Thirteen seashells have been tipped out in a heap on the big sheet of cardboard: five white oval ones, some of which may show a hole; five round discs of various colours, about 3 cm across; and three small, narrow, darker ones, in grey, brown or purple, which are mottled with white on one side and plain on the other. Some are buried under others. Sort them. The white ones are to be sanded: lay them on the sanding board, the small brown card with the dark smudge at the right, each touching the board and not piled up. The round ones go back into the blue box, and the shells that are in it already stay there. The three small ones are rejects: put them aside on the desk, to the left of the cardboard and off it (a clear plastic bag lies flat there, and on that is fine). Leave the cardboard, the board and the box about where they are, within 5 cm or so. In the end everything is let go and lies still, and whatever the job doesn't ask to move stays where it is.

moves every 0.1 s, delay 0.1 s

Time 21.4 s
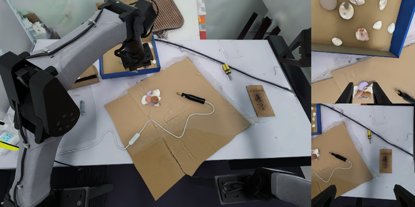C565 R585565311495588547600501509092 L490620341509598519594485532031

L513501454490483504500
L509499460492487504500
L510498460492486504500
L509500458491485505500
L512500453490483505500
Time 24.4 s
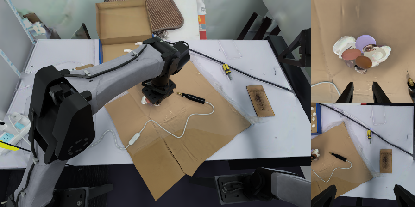C565 R585565311495588547600501509092 L507632313502600501576498565031

L498501498
L498501499
L499501499
hold
hold
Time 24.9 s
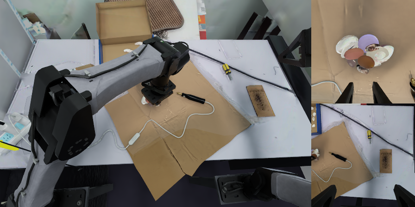C565 R585565311495588547600501509092 L507632313501600500576499565031

hold
L500508500
L499515500
L500515501
L504509505
L507503508503500497500
L507502508503500497500
L506502507503500497500
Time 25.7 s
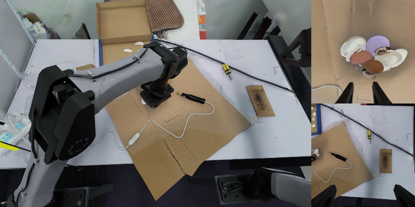C565 R585565311495588547600501509092 L505635311499600498576503565031

L506503507503500497500
L505502506502500498500
L503507504
L501510502
L501512502
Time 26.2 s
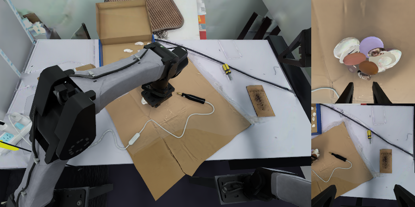C565 R585565311495588547600501509092 L506636312501600500576500565031

L500510500
L500509501
L499509500
L499510500
L499510500
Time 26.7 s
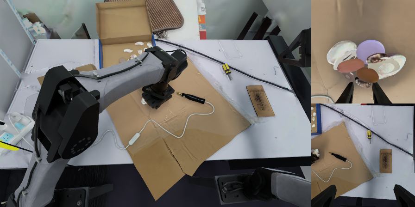C565 R585565311495588547600501509092 L506639313501600500576499565031

L499508500
L499507500
L499507500
L499507500
L499507500
L499507500
L499507500
L499507500
L499507500500500500495
L499507500500500500495
L499507500500500500495
L498507499500500501495
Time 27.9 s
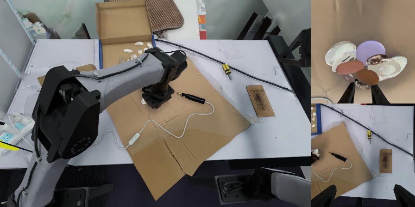C565 R585565311495588547600501509092 L507640313501600500576499565027

L498507499499500501495
L498507499499500501495
L498507499500500501495
L498507499500500501495
L498507499499500501495
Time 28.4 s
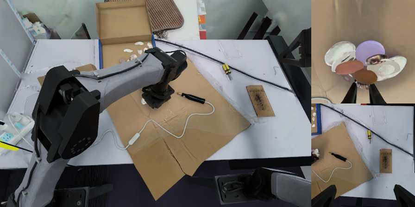C565 R585565311495588547600501509092 L507640313501600501576499565020

L498507499499500501495
L498507499499500501508
L498500499
L498492499
L498476499
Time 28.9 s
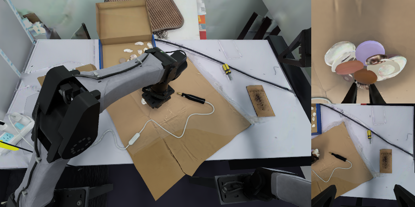C565 R585565311495588547600501509092 L507640313501600501576499565020

L498462499
L498448499
L497441497
L493456494
L490473491497500503500
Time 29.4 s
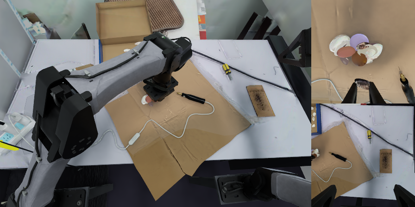C565 R585565311495588547600501509092 L509627315504600503576495565020

L488489489496500504500
L490492491497500503500
L491492493498500503500
L492491493498500503500
L493491495
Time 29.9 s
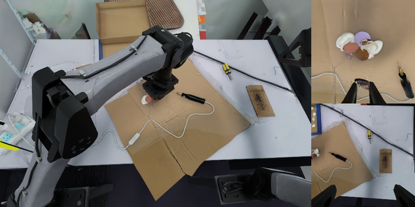C565 R585565311495588547600501509092 L508625314502600501576498565020

L496491497
L499491500
L501491502
L502491504
L502492504502500498500
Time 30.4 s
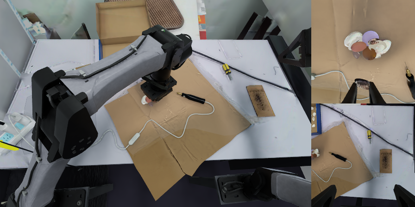C565 R585565311495588547600501509092 L506624312499600498576502565020

L502494503
L500496502
L500497501
L500497501
L500497501
L500497501
L500497501
L501497501
L501497501
L501498501
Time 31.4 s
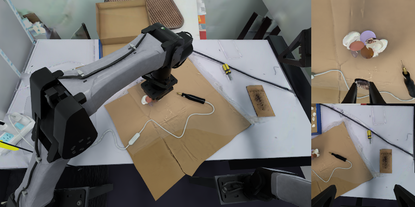C565 R585565311495588547600501509092 L507623313500600499576500565020

hold
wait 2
L485501496
L470502492500501500500
L461503489
L460504496502503498500
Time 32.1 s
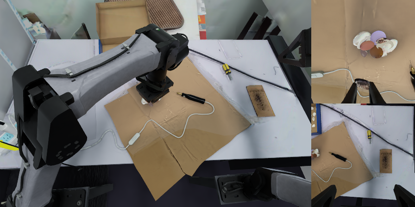C565 R585565311495588547600501509092 L501622308498600497576503565020

L463509500503504497500
L465512498503505498500
L465513497502505498500
L464512497503506498500
L464511498503506498500
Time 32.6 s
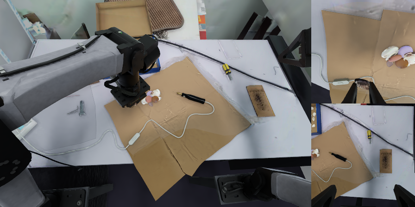C565 R585565311495588547600501509092 L483621304499600498576502565020

L463511497502506498500
L463511496502506499500
L462512495502506499500
L461512494501506499500
L461512494501506499500
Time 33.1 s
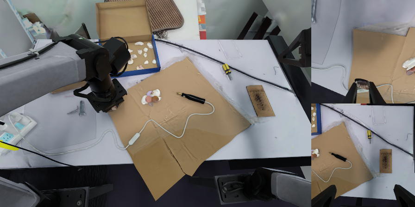C565 R585565311495588547600501509092 L466621300500600499578501563020

L462512494501506499500
L461513493501506500500
L461512492501507500500
L460512492501507500500
L459514492501507500500
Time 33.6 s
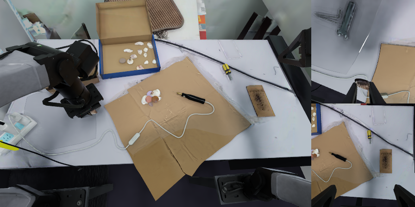C565 R585565311495588547600501509092 L449622296500600500578500562020

L459517492501507500500
L461519492500507500500
L471530495500508500500
L480541498501508500500
L489543499501507500500
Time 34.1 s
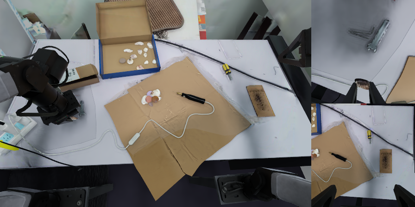C565 R585565311495588547600501509092 L434626291500600499580500560020

L494540503502506500500
L498537507502504500500
L499531505500503500500
L499525503
L498519501
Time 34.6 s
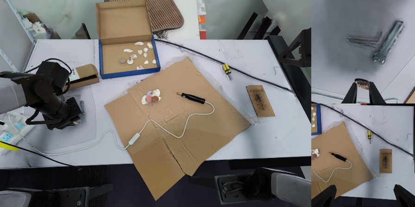C565 R585565311495588547600501509092 L432634292501600502582499557020

L498518499
L498518497498502500514
L498518496497502500510
L498514496
L499508499
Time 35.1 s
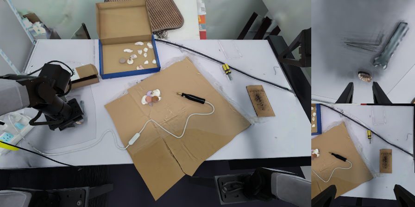C565 R585565311495588547600501509092 L431638291500600501583499556031

L500503501
hold
L502479499
L503457499
L519446504500502500500
